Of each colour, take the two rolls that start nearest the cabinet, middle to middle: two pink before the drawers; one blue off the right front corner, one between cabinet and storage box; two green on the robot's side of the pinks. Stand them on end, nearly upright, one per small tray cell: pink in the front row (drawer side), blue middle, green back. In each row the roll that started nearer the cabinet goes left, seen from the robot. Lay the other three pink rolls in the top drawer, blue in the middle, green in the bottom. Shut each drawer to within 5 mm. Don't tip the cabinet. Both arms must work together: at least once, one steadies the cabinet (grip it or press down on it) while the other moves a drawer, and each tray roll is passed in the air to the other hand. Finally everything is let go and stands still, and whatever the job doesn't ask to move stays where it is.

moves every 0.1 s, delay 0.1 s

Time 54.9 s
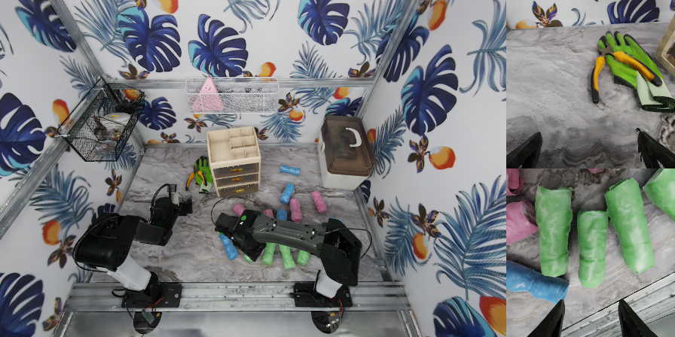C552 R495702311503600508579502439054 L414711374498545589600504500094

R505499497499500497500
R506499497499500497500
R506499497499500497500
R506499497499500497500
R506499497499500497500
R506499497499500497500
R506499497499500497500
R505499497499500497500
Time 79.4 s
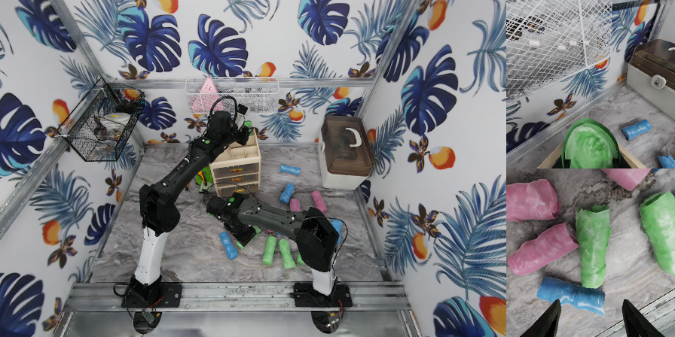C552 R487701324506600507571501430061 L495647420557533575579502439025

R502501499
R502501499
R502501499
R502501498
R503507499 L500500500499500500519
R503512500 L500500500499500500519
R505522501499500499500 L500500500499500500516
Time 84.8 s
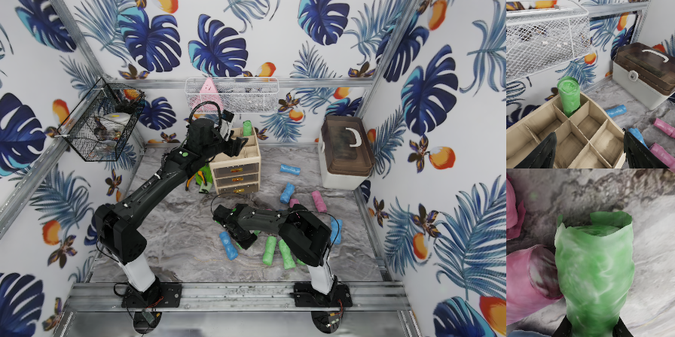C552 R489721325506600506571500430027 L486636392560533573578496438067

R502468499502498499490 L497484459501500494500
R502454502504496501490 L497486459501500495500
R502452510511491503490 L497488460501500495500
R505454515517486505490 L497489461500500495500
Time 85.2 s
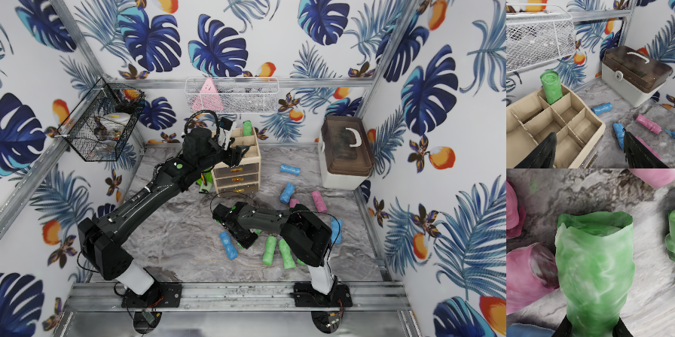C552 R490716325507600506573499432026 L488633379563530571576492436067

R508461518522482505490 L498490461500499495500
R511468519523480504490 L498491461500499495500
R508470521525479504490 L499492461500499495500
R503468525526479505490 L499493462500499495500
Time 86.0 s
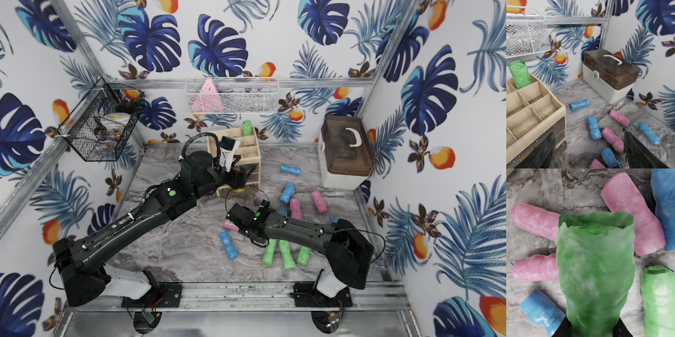C552 R499702332492592539593521469026 L495629356569525568573485433067

R500455532528479508490 L496499494500497498500
R499451533529479508490 L493500497500497499500
R496446535529479508490 L492501498
R495444535529478509490 L492501497
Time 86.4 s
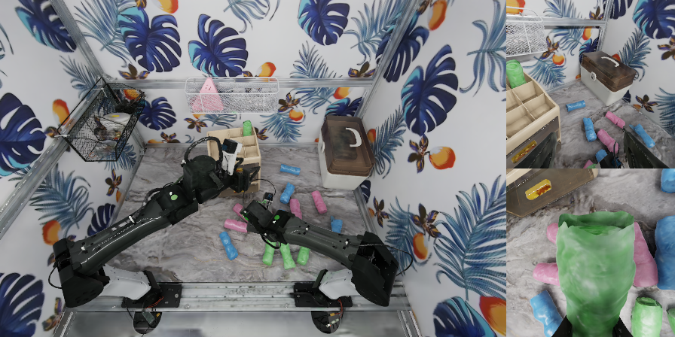C552 R503695339480582554596529493026 L496629355568524570574484434067

R494441534528477509490 L493501497
R492439532528476509490 L493501497
R490437529529476510490 L493502496
R488436527529475510490 L493501496
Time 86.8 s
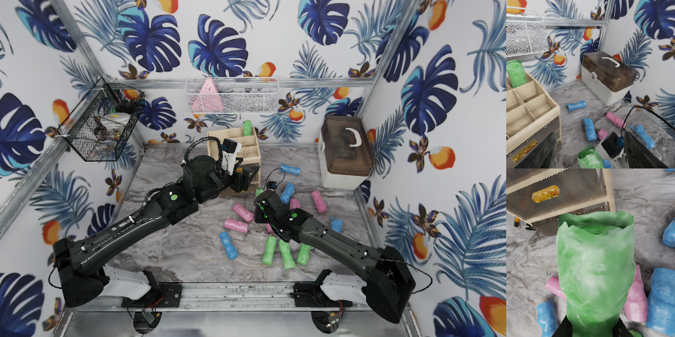C552 R505684348466570563594531517026 L496629355567524570574484435067

R488437524530475510490 L493502496
R487436523530474510490 L493501496
R486436520531474511490 L493501496
R486435518532474511490 L493501496
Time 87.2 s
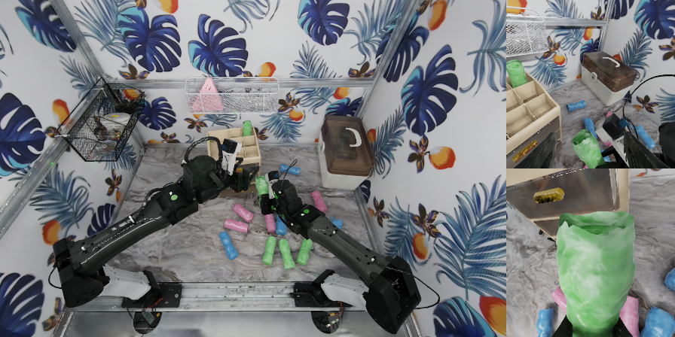C552 R506676355450557565587530540026 L496629355567524570574484435067

R486436515533474511490 L494501496
R486437513533474511490 L493501496
R487440512533474510490 L494500497
R488444510532475509490 L494499497
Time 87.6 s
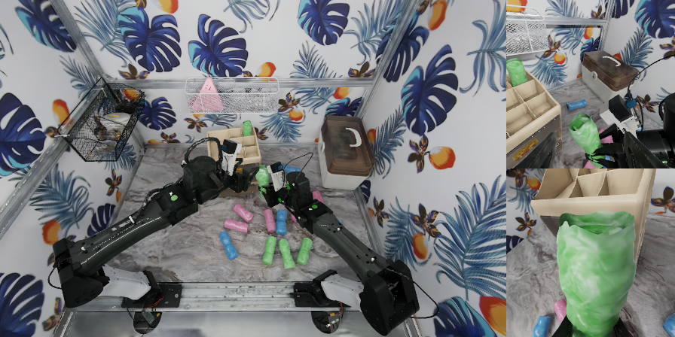C552 R506666361434540563574526562026 L496630355567525570574484435067

R488450506527479508490 L494498497
R489450503526481508490 L495499496
R490450502525483507490 L495498496
R493450503525485507490 L494498497
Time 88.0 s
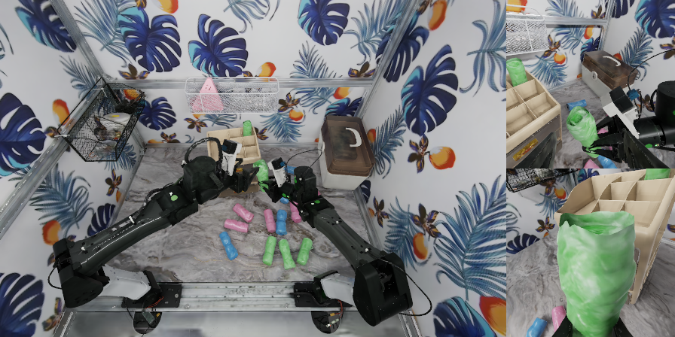C552 R505663363423530556563520576026 L496630355567525570574484435067

R494450504524486507490 L494498497
R494451503522489507490 L494498497
R494451503522489506490 L494498497
R495452502521489506490 L495498497
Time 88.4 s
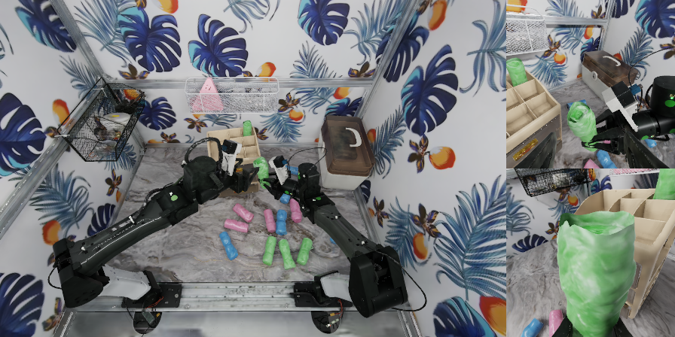C552 R505660365417524551555515582026 L495630355567525570574484435067

R497453503521490506490 L495498497
R497457501519492505490 L497499498
R496461499517494505490 L498502499
R496462498515495504490 L499503500
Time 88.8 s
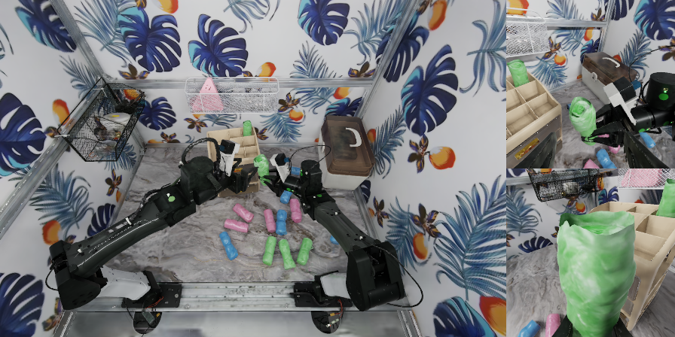C552 R505658366414519547550511586026 L494629354567524570574484435067

R496464499514496504490 L499502500
R497466500513497504490
R498466501513498504490
R498467501513498504490
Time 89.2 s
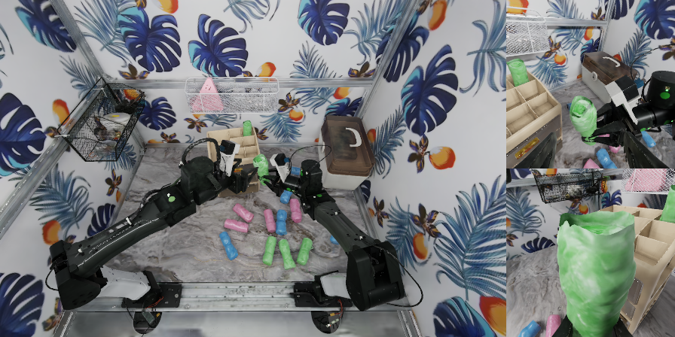C552 R504657365413517546548510587026 L494629354567524570574484435067

R498467500512498503490
R498468500512498503490
R498468500512498503490
R498468500511498503490
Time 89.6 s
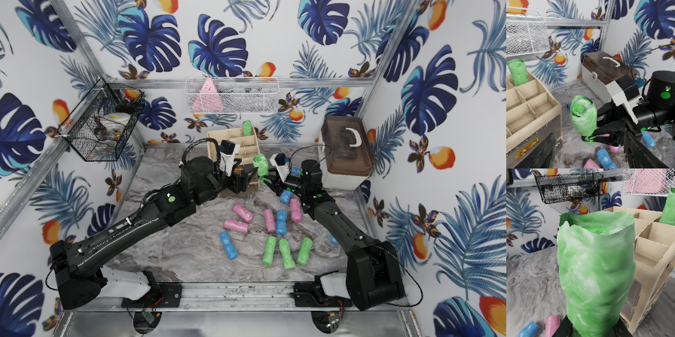C552 R504657365413517546548509587026 L494629354567524570574484435067

R498468500511498503490
R498468500511498504490
R498469500511498503490
R498470500511498503490
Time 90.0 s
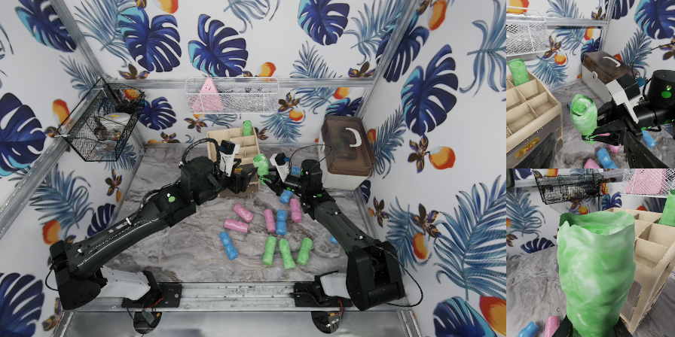C552 R504656365413517546548508587026 L494629354567524570574484435067

R498470500511498503490
R498470500511498503490
R498470500511498503490
R498470500511498504490
R498472500510498503490
R499479499507499503490
R500484499505499502490
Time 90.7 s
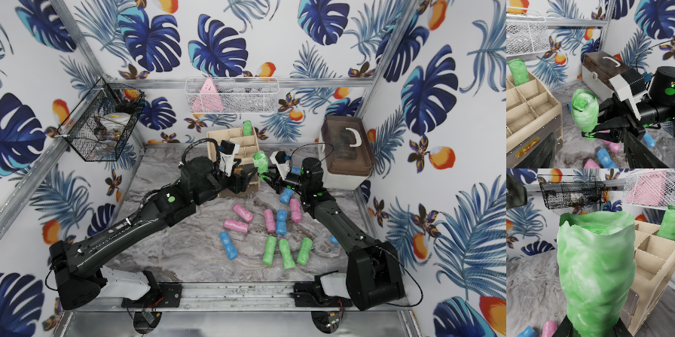C552 R504652366412513546547505588026 L494629354567524570574484435067

R500487499505500502490
R500487499504500502490
R500487499504500502490
R500488499504500502490
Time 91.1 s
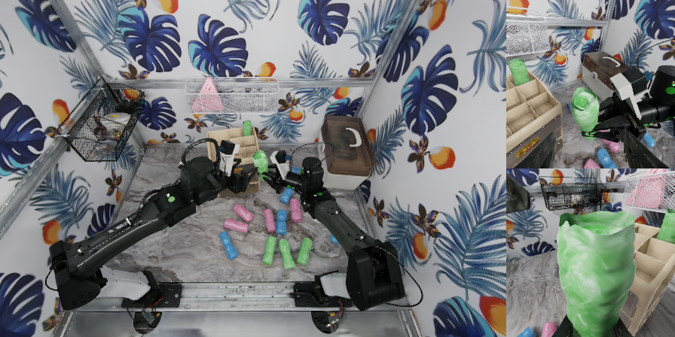C552 R504652366412513546547504588026 L494629354567524570574484435067

R500488499504500502490
R500490499504500502490 L503503504499500499500
R500493499504500501490 L506504508498500498500
R500496499503500501490 L515509519496501497500
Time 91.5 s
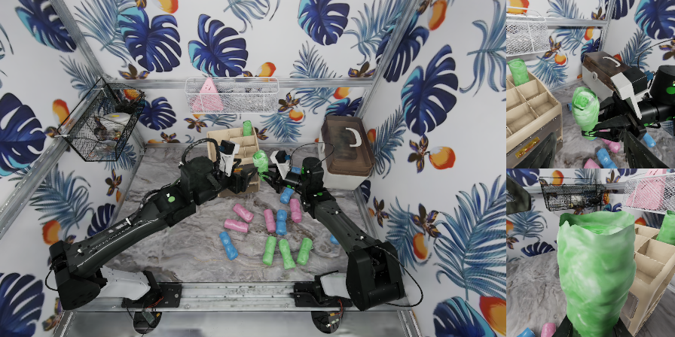C552 R504651366412512546547503588026 L494629354567524570574483435067

R500498499503500501490 L525514528494501495500
L523511525495501495500
L524505524496502494500
L525496523497503492500
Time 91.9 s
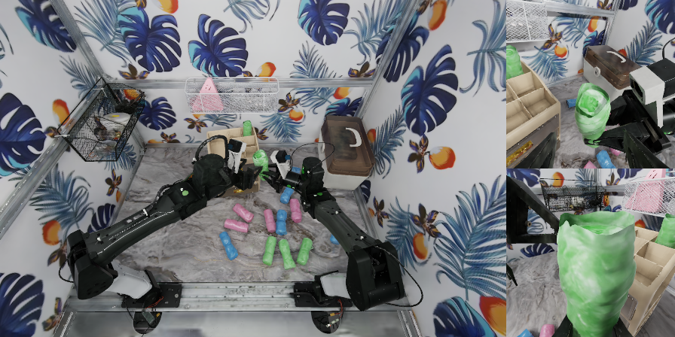C552 R504651366412511546547502588026 L499638361566530569575479438067

L526490525499503491500
L526495523499502493500
L521498516500502495500
L517495511501502496500
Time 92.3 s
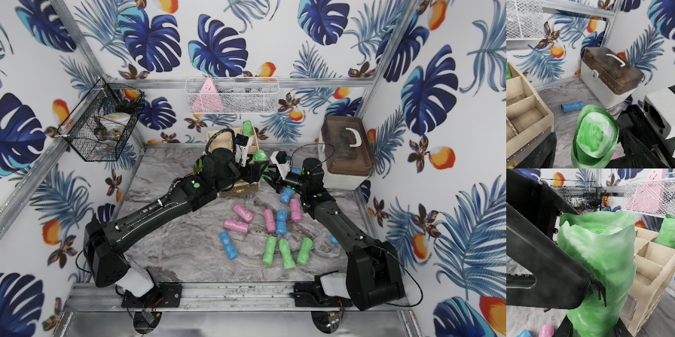C552 R504651366412510546547501588026 L505638368567528569574474438067

L512492507501502496460
L509490505502502496460
L508491504502502497460
L506493506502501497469
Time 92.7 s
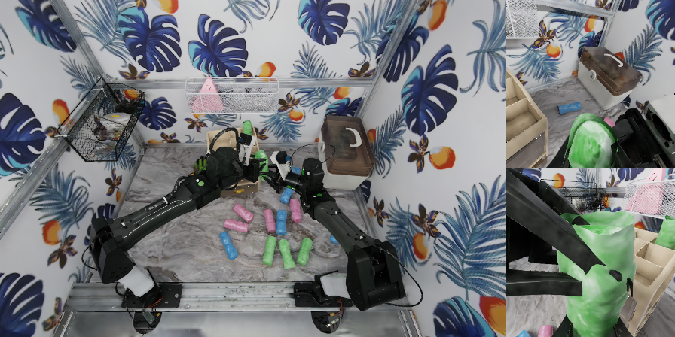C552 R504651366412510546547501588026 L507638369568528568573473437027

L506492506502501497473
L506492506502501497473
L506493506501501497473
R500500500500500500537 L506492506501501497490
R500500500500500500537 L505492506501500497490
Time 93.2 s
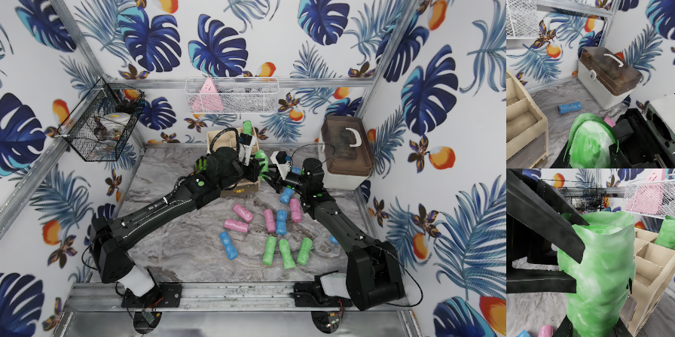C552 R504651366412510546547501588032 L507638369568528568573474437027

R500500500499500500529 L505492506501501497490
L506492505502501497490
L505491505502501497490
L506491505502501497490
L506491505502501497490
R506500496 L506491505502501497490
R512500493 L506491505502501497490
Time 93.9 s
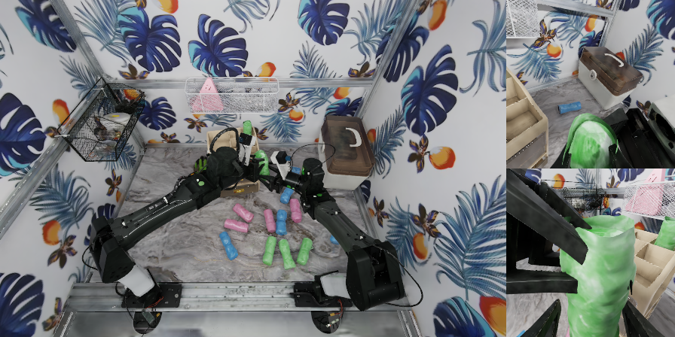C552 R504651366412510546547501588061 L507638369568528568573473437026

R525498488500503501500 L503490508502501497490
R534498484500506501500 L500489510
R525500488499505501500 L499490508
R524499491499510502500 L493484514499502499490
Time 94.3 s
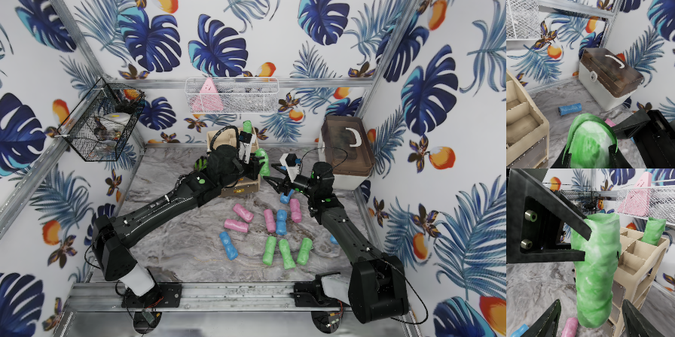C552 R514648362415507552552499585061 L506637372568527568573473438026

R527502495499515503500 L487480520497503500490
R526505497498516503500 L479476526494503502490
R523499502500515503500 L474480524492504505490
R515498505500511502500 L481491515490506506490
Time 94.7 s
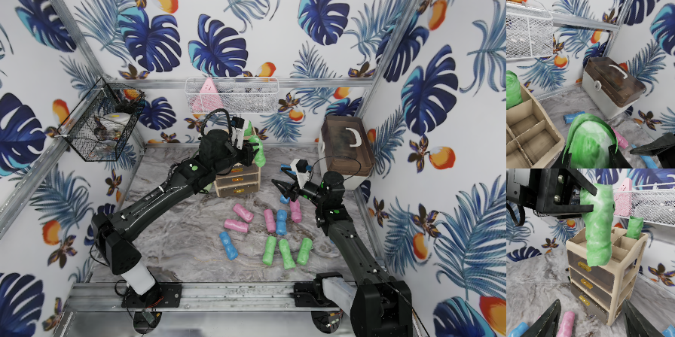C552 R520648359421505561561500579061 L499626381568526569573470439026

R511501506499508502500 L482500513490507509490
R507503506499506501500 L481506515490507510490
R505502505499504501500 L482508515491506510490
R504502504500503501500 L481509520495504510490
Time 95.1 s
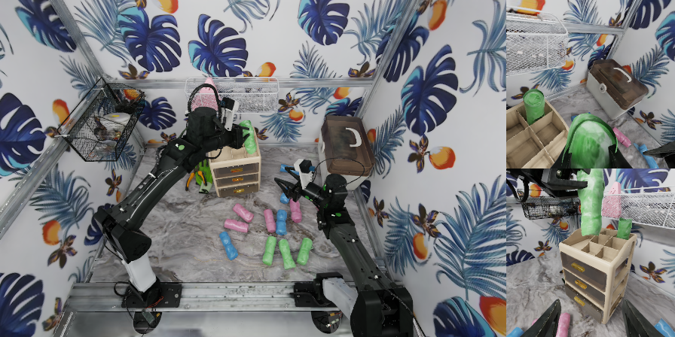C552 R522648360424505564565501576061 L492620390568532566573470439026

R504501504 L482510522498504511490
R504502504 L486510520500504510490
R503501504 L487512526504502510490
R502502503 L488515529507501510490
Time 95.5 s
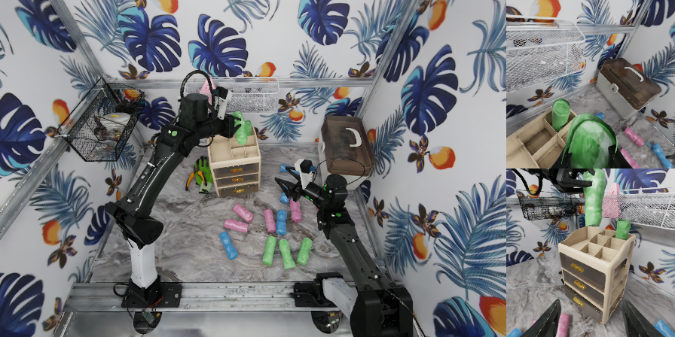C552 R522648360424504565565501576061 L486620399565536567576477439026

R502503503 L491512528508501509490
R502503503 L494511529510500508490
R502503503 L497506526511499506490
R503502503 L499503523511499505490
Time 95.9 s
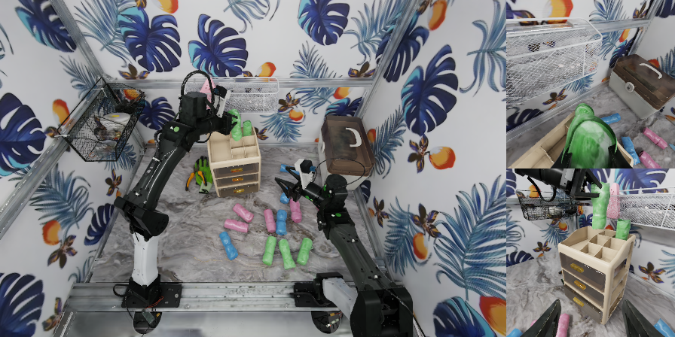C552 R522648360424504565565501576061 L483624407562536570578486438026

R502502503 L499501521510499504490
R502502503 L499503521509498503490
R502502503 L498503519508498503490
R502502503 L498500516507498502490
